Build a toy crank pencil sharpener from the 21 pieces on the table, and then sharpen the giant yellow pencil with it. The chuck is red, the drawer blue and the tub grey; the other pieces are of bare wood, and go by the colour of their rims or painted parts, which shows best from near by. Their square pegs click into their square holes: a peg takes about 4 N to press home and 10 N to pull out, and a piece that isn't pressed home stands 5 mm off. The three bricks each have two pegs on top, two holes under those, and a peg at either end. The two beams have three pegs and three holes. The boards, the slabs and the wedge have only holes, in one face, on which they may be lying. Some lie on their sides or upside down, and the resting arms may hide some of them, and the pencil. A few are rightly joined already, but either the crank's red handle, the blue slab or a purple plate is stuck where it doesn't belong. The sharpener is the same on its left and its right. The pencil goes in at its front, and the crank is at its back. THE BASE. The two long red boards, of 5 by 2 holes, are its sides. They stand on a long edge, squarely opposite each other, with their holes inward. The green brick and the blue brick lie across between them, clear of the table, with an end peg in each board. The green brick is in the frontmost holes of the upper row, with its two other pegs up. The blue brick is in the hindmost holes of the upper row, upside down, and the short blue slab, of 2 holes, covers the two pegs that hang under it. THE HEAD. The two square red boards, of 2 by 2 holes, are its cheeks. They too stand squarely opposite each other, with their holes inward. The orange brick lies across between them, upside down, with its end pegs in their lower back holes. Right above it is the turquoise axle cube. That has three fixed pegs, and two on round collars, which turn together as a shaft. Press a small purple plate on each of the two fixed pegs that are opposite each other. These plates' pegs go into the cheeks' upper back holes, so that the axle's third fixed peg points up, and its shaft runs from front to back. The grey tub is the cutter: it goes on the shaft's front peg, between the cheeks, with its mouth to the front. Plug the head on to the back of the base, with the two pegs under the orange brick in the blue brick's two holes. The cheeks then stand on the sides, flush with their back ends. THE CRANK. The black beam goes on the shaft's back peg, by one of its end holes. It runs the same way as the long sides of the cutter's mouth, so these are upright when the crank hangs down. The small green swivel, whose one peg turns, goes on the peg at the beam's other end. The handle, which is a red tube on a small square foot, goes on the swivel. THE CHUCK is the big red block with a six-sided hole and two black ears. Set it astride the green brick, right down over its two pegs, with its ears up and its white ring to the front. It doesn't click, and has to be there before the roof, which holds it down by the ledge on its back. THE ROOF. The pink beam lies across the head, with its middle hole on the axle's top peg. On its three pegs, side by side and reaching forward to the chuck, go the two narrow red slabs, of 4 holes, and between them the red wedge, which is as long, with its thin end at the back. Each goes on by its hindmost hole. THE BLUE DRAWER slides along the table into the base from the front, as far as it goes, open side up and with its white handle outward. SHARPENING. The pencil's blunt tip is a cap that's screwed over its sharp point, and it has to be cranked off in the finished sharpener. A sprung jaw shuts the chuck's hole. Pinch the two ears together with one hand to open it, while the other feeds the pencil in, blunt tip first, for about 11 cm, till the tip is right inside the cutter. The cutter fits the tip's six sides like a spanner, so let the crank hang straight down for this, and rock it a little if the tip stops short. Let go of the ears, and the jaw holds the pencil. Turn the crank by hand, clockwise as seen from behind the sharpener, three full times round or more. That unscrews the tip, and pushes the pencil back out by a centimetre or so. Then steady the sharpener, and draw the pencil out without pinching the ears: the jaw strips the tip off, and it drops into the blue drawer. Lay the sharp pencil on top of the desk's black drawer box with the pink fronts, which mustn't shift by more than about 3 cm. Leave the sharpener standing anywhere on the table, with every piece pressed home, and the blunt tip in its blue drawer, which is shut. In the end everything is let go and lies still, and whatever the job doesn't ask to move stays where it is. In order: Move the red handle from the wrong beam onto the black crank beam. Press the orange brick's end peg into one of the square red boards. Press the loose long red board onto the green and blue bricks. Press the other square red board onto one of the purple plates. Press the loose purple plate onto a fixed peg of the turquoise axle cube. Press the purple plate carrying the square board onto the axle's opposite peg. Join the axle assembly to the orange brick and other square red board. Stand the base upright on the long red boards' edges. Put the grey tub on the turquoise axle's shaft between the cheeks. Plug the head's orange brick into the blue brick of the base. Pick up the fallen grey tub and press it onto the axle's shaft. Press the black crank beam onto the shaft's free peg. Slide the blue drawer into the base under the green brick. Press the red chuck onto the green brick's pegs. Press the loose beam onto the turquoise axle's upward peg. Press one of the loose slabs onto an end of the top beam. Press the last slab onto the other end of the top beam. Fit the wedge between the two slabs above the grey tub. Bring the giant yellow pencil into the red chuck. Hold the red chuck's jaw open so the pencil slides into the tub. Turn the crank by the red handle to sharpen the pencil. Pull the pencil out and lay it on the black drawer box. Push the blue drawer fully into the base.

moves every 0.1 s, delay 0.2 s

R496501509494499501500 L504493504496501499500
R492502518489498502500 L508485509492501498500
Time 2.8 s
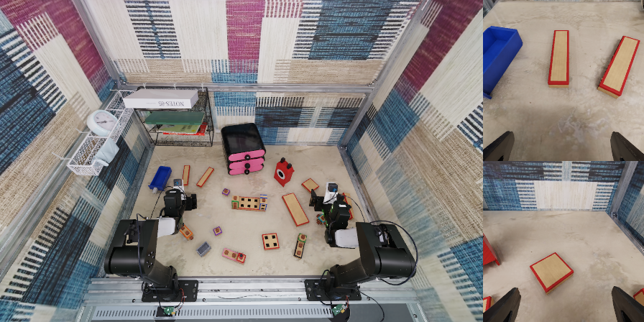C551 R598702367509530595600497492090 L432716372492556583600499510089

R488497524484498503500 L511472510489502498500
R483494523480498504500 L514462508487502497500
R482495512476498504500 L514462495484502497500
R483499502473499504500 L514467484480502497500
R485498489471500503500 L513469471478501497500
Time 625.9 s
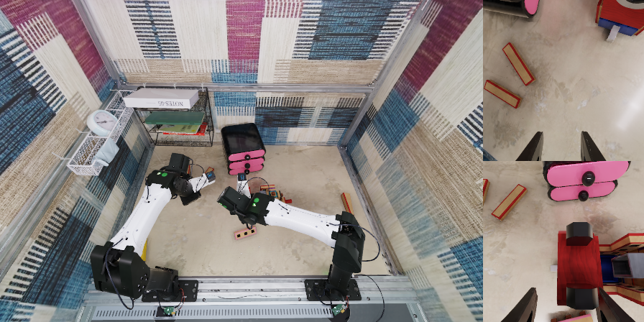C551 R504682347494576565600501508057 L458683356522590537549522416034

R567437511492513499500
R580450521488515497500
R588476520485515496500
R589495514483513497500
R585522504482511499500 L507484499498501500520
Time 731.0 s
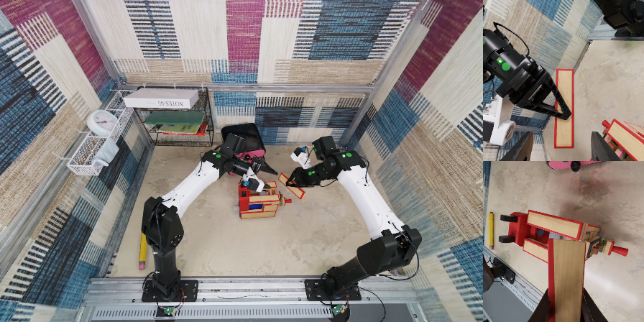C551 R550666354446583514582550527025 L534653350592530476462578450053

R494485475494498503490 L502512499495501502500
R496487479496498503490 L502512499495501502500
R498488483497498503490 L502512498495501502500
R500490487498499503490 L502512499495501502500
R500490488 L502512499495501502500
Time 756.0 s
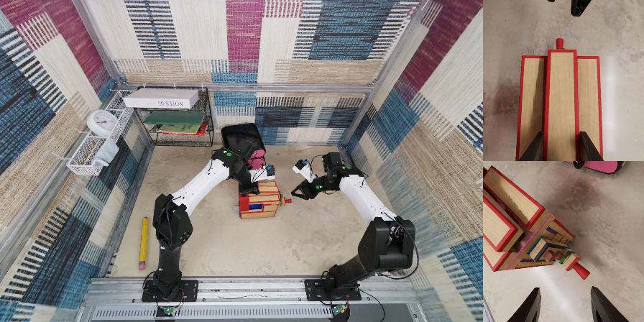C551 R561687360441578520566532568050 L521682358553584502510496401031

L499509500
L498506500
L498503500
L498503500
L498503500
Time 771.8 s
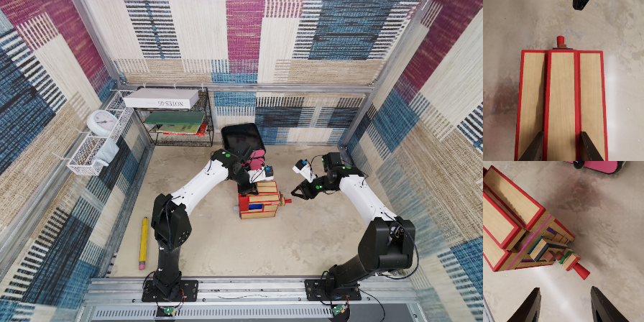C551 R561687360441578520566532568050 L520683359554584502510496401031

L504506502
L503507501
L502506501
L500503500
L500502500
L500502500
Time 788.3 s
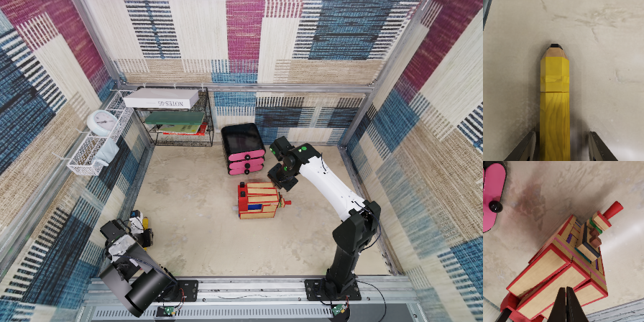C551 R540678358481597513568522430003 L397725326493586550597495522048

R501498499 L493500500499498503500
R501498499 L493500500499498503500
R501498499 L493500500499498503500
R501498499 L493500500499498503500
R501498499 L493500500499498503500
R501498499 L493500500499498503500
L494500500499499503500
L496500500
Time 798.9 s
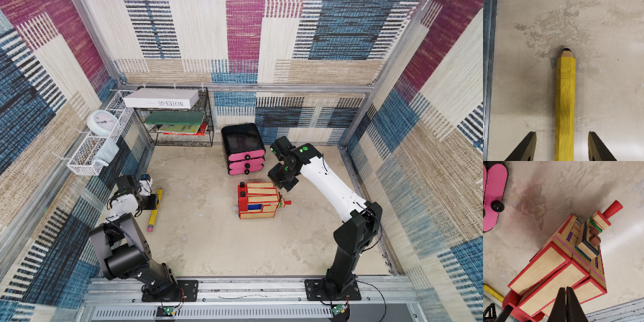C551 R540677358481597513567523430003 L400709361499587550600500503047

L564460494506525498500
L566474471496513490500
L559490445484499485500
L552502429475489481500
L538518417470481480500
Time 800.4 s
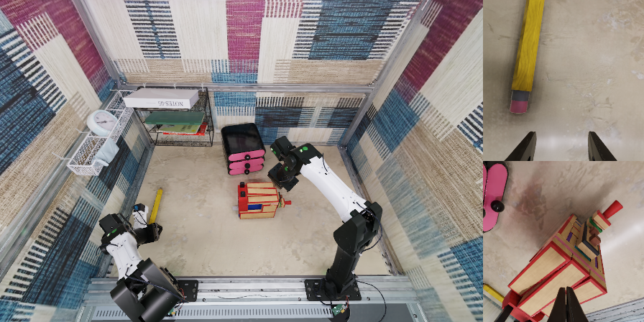C551 R540677358481597513567523430003 L410712327513581557596475513047

L477506516517508519500
L487504520512507514500
L492502521509506510500
L496498517507505508500
L498497511505503505500
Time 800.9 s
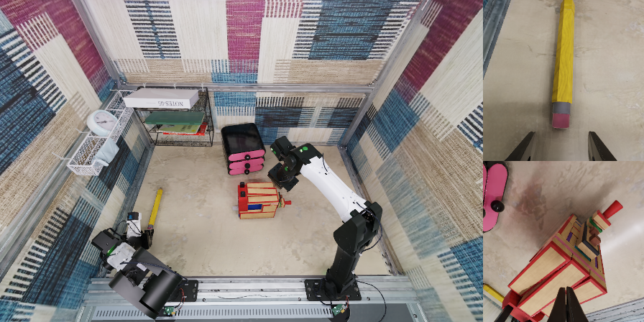C551 R540677358481597513567523430003 L400717329502570571599490508047

L499497505504501503500
L501498504502501501500
L503499503
L503499502
L502499502
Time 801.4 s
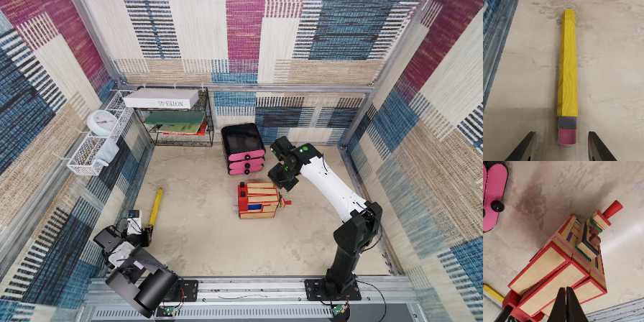C551 R540677358481597513567523430003 L398717333500567574600495505047

L502499502
L502499502
L502499502
L502499502
L502499501
L502499501
L502499501
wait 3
L503505506501501501500
L504510511501502501500
L503515516
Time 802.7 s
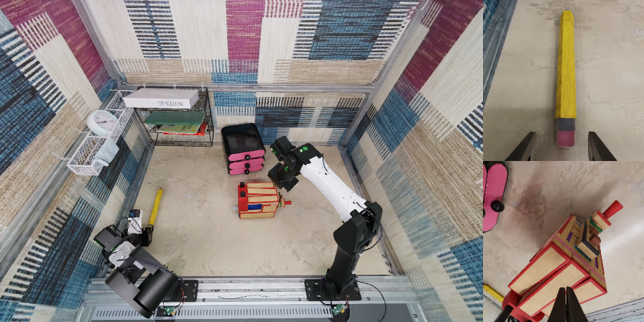C551 R540677358481597513567523430003 L399717333500567574600496504047

L497516518
L492514517500497503500
L489511516500496504500
L489509512500496504500
L489507509500496504500
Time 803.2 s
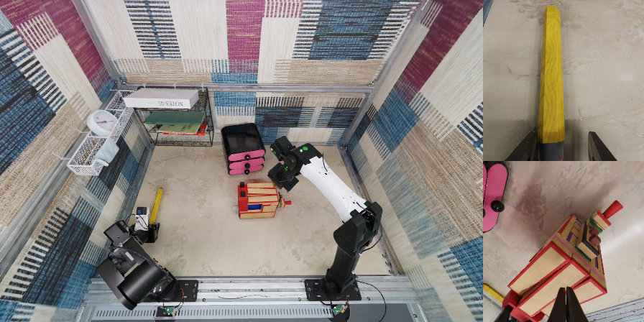C551 R540677358481597513567523430003 L403723339505566575600493499047

L490505505500496503500
L491503502499497503500
L493503500499497502500
L494503499498497502500
L495503498498498502500
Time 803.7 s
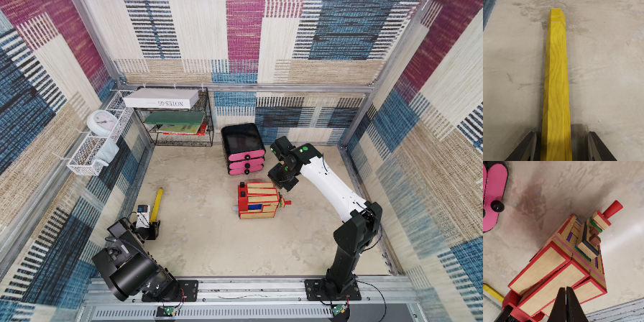C551 R540677358481597513567523430003 L401724343503565576600495500047

L496504498498498501500
L496504498498498501500
L495504498498498501500
L496504498498498501500
L496504498498498501500
L495503498498498502500
L495503498498498502500
L495503498498498502500
L495504497497497501500
L494504497496497501500
L494504497497497501500
L495504497497497501500
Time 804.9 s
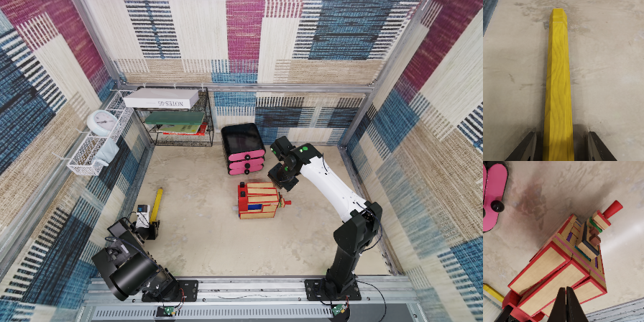C551 R540677358481597513567523430003 L401725343503565576600496500047

L495504497497497501500
L495504497497497501500
L496504498497497501500
L496504498497497500500
L496504497497498500500
L496504497497498500500
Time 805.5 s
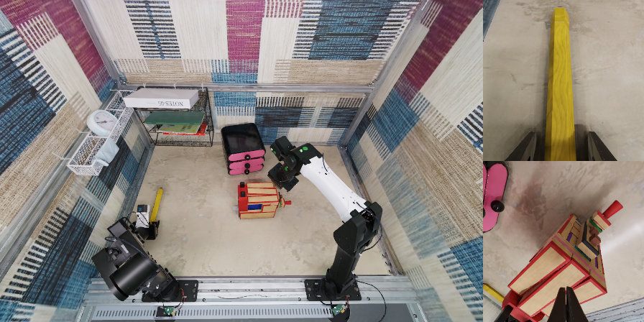C551 R540677358481597513567523430003 L401725343502566576600496501047

L496504497497498500500
L497504497497498500500
L497504497497498500500
L497504497497498500500
L496504497497498500500
L496502497497498500500
L497500497497498500500
L497500498497498500460
L497500497497498500460
L498500497498498500471
L498500498498499500476
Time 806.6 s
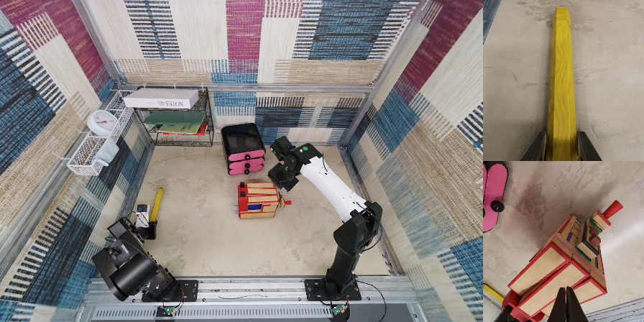C551 R540677358481597513567523430003 L400725343501566575600497502027

L498500498498499500476
L498500498498499500476
L498500498
L498500498
L499500498
L499501498
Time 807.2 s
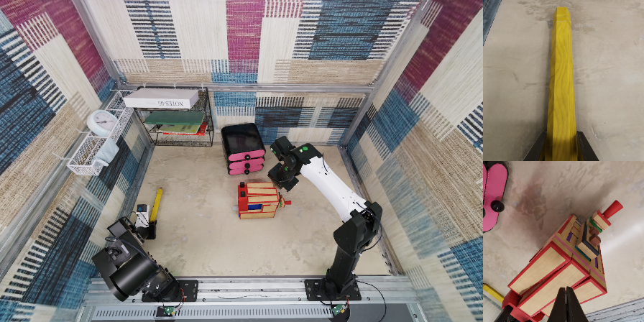C551 R540677358481597513567523430003 L400725343501566575600497502025

L499501498
L499501498
L499501499
hold
L499501499
L499501499
L499501499
L499501499
L499501499
R494496499502484503540 L499491499
R487493498504468506540 L499481500
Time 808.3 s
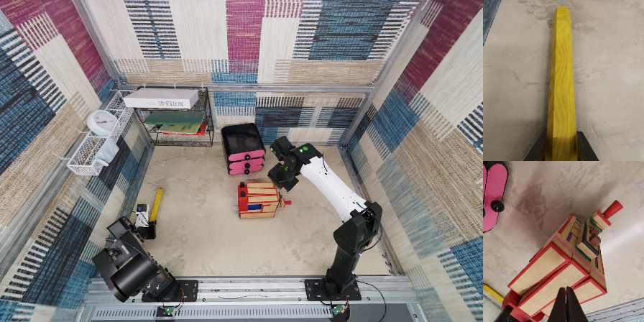C551 R540677358481597513567523430003 L400724343501567574600496502025

R480487498509451510540 L509475506500511503490
R476482498513441513533 L519471513501522506490
R474477500519436516524 L538472522503540510490
R472474501524433519508 L555472526505555513490
R471475501529433520500 L568472525510565514490
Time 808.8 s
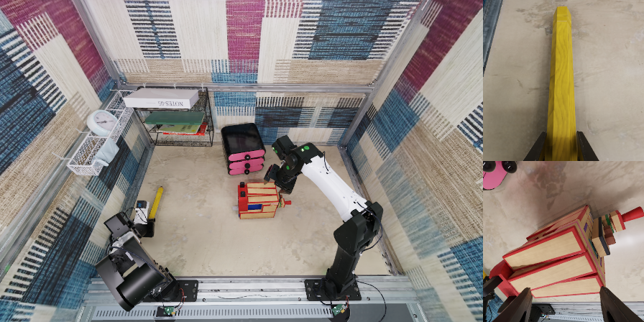C551 R536676357470595507588531464071 L401718344504570571600501494025

R471476501533434522500 L574473522514570513490
R472479501537435523500 L577473515518570510490
R474483499539437524500 L577471510522569508490
R476485498544440526500 L568470505523560504490
R478484497547442528500 L560472502522551500490
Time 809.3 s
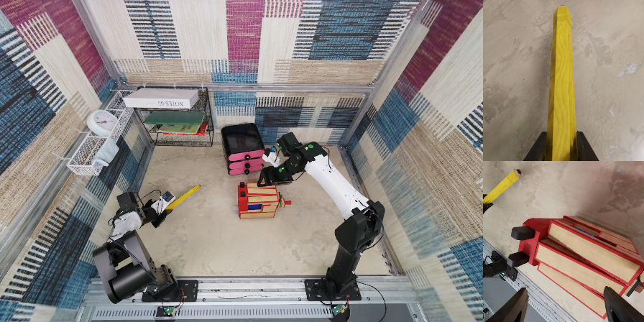C551 R528673358448585500577547542074 L425709353542570558565521427025

R478482495551445530500 L548476499519539497490
R478478496554447532500 L541478498517531495490
R476479496547458528500 L533481498514523493490
R474481497539468524500 L528483500511518492490
R475483497527480518500 L524486502508512492490
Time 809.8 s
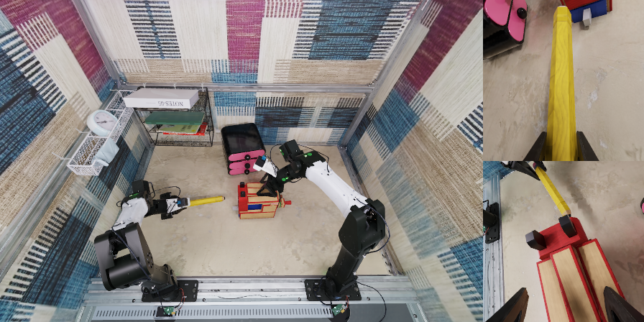C551 R521676357429570495521528594074 L444702353564565541516541410025

R476485497519487513500 L523488503506508492490
R481482496513491510500 L518489503505505492490
R487481496509494509500 L513489503505503492490
R493482497506496508500 L510489503504502491490
R495484496505497507500 L509489503504501491490
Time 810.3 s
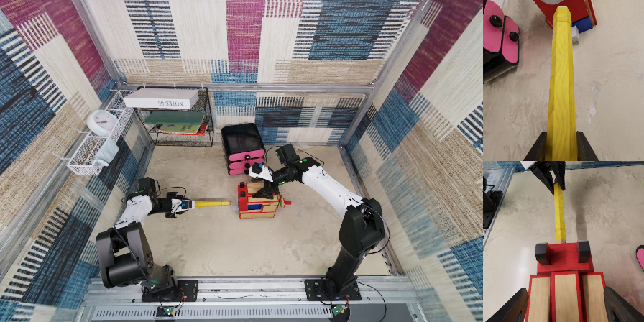C551 R515677357422563497500505600074 L450701353569563535505545411025

R495484495504497506500 L509489502504501491490
R496484495504497506500 L509489502504501491490
R496482495504497506500 L510489502503502491490
R496482495504497506500 L510489502503502491490
R496483494504497506500 L510489502503502491490
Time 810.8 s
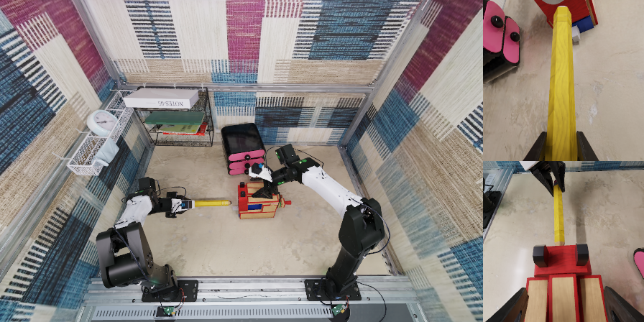C551 R514677358421562497499504600074 L450701353569563536504545411025

R496483494504497506500 L510489502503501491490
R496483494503497506500 L510489502503501491490
R496482494503497506500 L510489502503501491490
R496482494503497506500 L510489502503502491490
R496482494503497506500 L510489502503502491490
R496482494503497506500 L509490501503502492490
R496484495503497505500 L508491501503502493490
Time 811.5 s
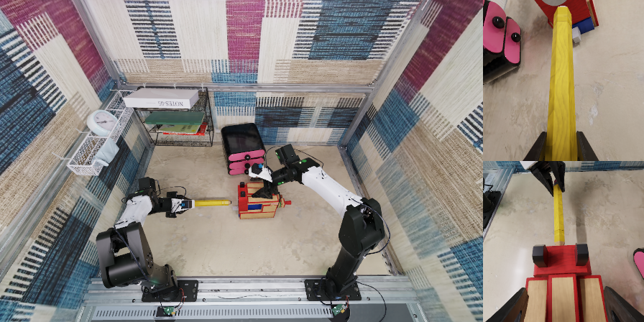C551 R514677358421562497499503600074 L450700353569563536505545411025

R497488496503498503500 L508492501503501493490
R498495498 L508492501503501493490
R498498499 L508492501503501493490
R499498500 L508492500502502493490
R499498500 L508492500502502493490
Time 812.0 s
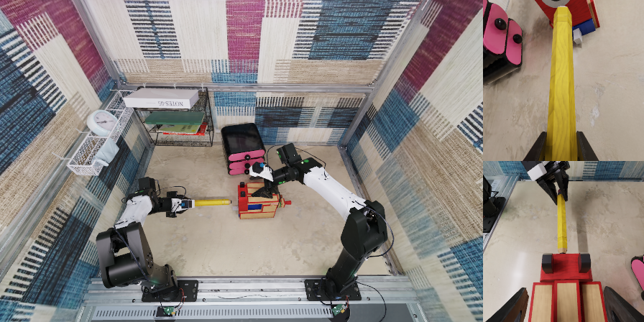C551 R513673356419558497497501600074 L450700353570562536506546411025

R499498500 L507493500502502494490
R499498500 L506494500502501495490
L506494500502501495490
L506495499501501495490
L506495499501501495490
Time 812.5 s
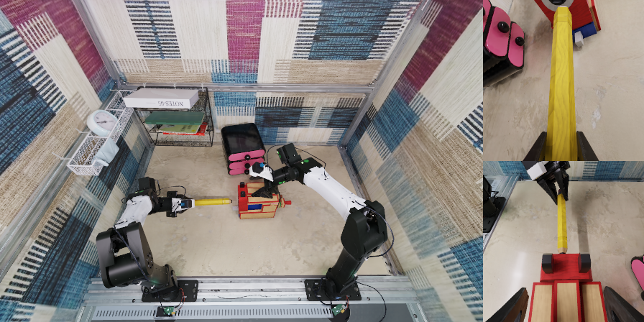C551 R513673356419558497497501600074 L451699354571560537506546412025

L506495499501501495490
L506495499501501495490
L506495499501502495490
L506495499501502495490
L505496499501501496490
L504496499501501497490
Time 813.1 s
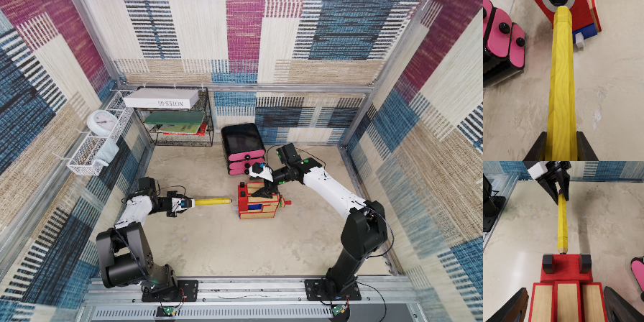C551 R513673356419558497497500600074 L451699354571560537506547412025

L504497499501501497490
L504497499501501497490
L504497499501501497490
L504497499501501497490
L504497499501501497490
L503497500
L502497500
L501498500
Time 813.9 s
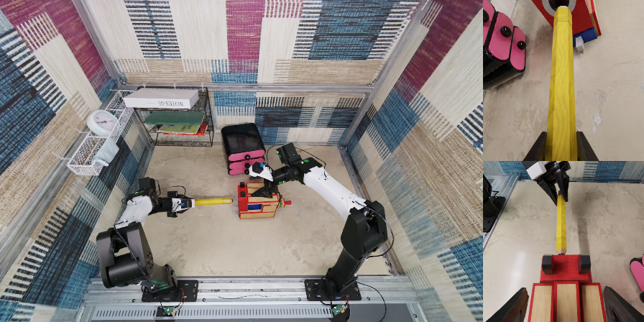C551 R513673356419558497497500600074 L452698353573558536507547412025

hold
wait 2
R495502500
R490504501500499501500
R486505502
R485507504501500501500
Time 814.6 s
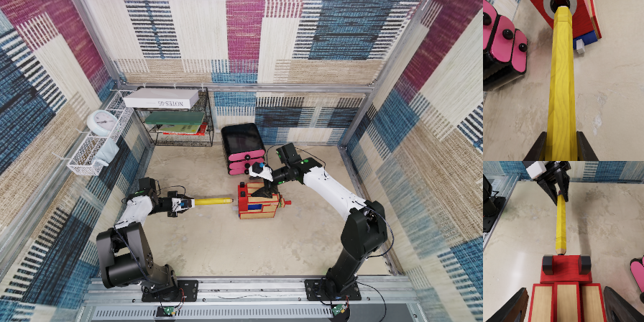C551 R513673356419558497496499600074 L452698353574557536507547412025

R484512505
R483517506
R485522506498502498500
R487527507496503497500
R490528507496503496500
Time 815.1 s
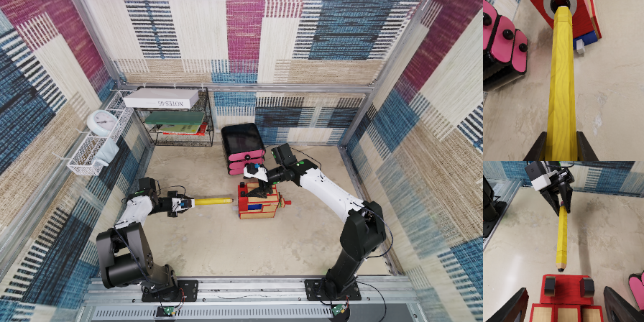C551 R506670355416555497493495600074 L452698353574557536507547412025

R493528507496503496500
R496527506496503496500
R499526506496503496500
R500526505495503495500
R501526505495503495500
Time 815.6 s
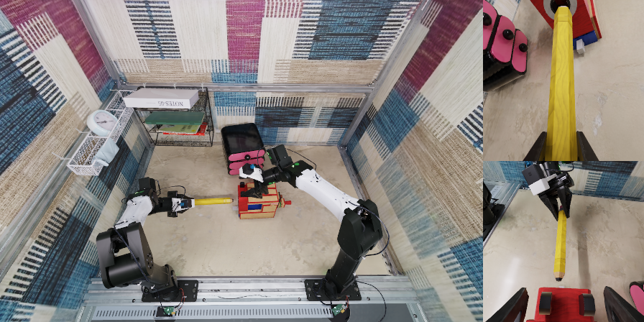C551 R503671355416554497493494600074 L452698353574557536507547412025

R501526505495503495500
R501526505495503495500
R501526505495503495500
R501526505495503495500
R501526505495503495500
R501523504496503495500
R501515502498502497500
R501504502
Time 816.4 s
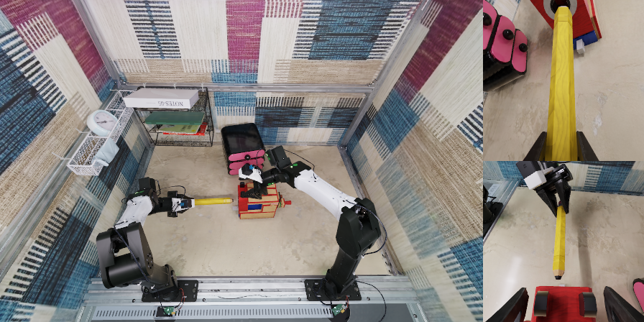C551 R503675356417556497494497600074 L452698353574557536507547412025

hold
R500498501
hold
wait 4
R500499500500500500460
R500499500500500500460
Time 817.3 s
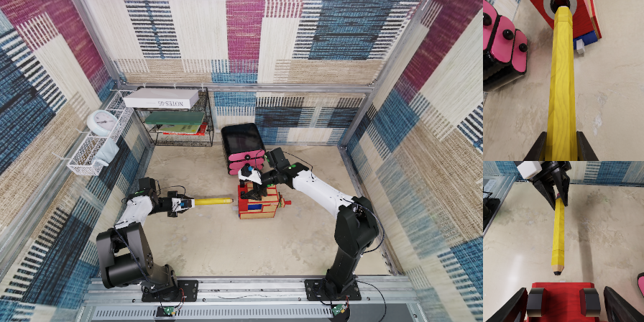C551 R503678357418557497496498600074 L452698353574557536507547412025

R500499500500500500460
R501500503502501499461
R501500504502501499462
R501500503502501499462
R501500503
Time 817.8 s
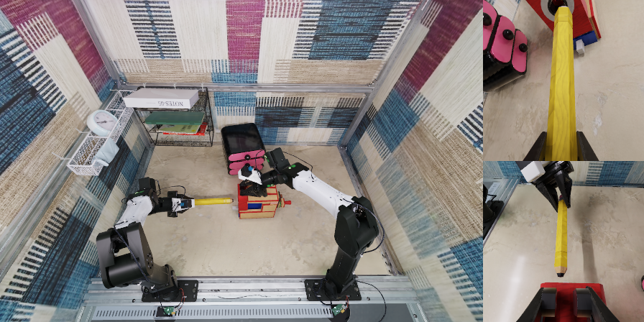C551 R503678356417556495495500600039 L452698353574557536507547412025

R501500503
R501500504
R501500504
R501500503
R501500503
R501500503
R501500503
R501500503
R501499503
R501499503
R500499503
R500499503
R501500501 L501501504
R501500500500500500490 L502501508499500499490
L503502511498501499490
L503502515497500499490
L502502514497500499490
L500501510
L499501507
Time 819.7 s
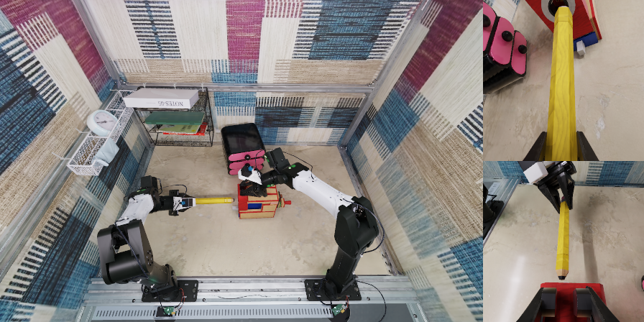C551 R503678356417556495495500600039 L454698355575557535506547412025

L499501506
L499501506
L498501506
L499501506
L499501505
L499502505
L499502505
L499502505
L499502505
L499502505
L499501505
L499501503
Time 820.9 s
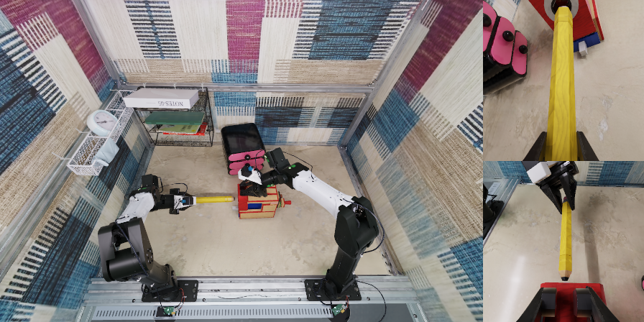C551 R503678356418556495495500600039 L454698356575557534506546411025

L499500502
hold
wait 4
L505501501
L511501502
L515502501
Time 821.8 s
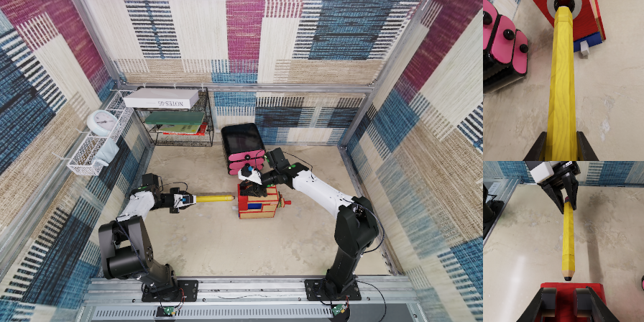C551 R503678356418556495495500600039 L454698357575557534507545411025

L516503500
L515503499
L514501499500497502490
L514500500501497502490
L515499500502498501490
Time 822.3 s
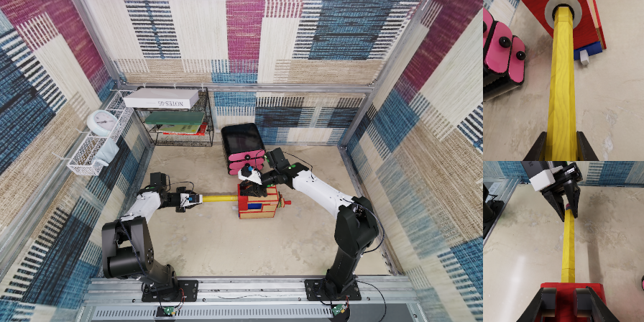C551 R503678356418556495495500600039 L461699358576556532506544410025

L515499501
L515499501
L515499501502498501490
L515499500502498502490
L515499500502498502490
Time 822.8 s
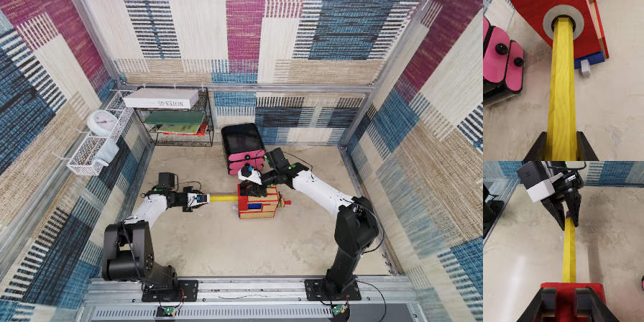C551 R503678356418556495495500600039 L468699358576557532506543410025

L516500501502498502490
L515500501502498501490
L515501501502498501490
L515501501502498501490
L516501501502498502490
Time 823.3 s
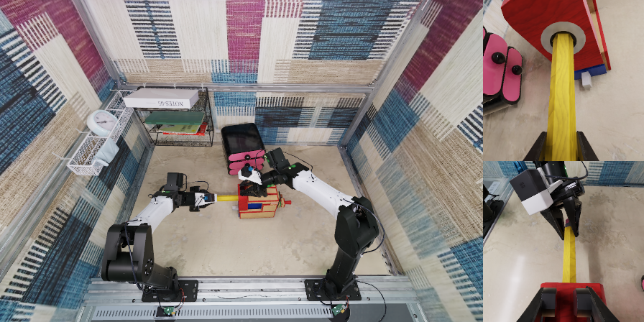C551 R503678356418557496495500600039 L475699358576557532506543410025

L518501502503498502490
L518501502503498502490
L515501501503498501490
L510502501502498501490
L507502500
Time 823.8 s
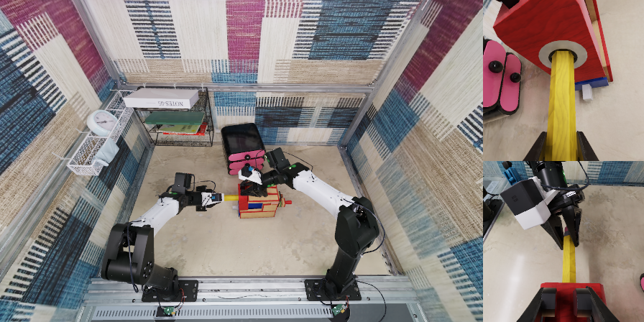C551 R503678356418557496495500600039 L481699359575557532506543410025

L505502501
L505502501
L506502501503499501490
L506502501503499501490
L506502501503499501490
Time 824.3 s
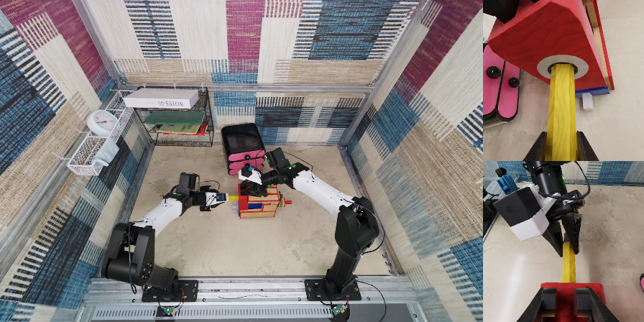C551 R503678356418557496495500600039 L485699359575557533507543410025

L501502501
L497502501
L498502501
L498502501
L498503501
L498502501
L498502501
L498502501
L498502501
L498502501
L498502501
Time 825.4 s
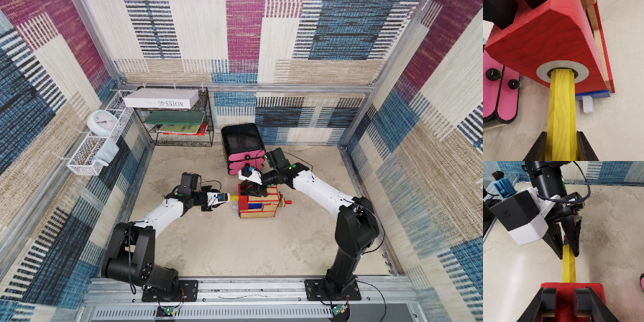C551 R503678356418557496495500600039 L486699359575557533507543410025

L498502501
L498502501
L498502501
L498502501
L498502501
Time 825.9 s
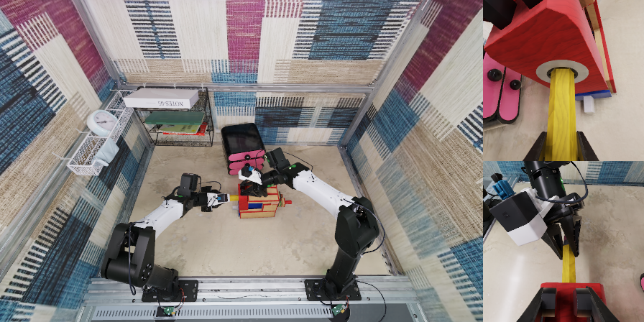C551 R503678356418557496495500600039 L486699359575556534507545411025

L498501500
L499501500
L499500500500500500490
L499500500
L500500500
L500500499
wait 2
R499500499500500500537
R499500500500500500537
R500500500500500500532
R501501498
R502501497
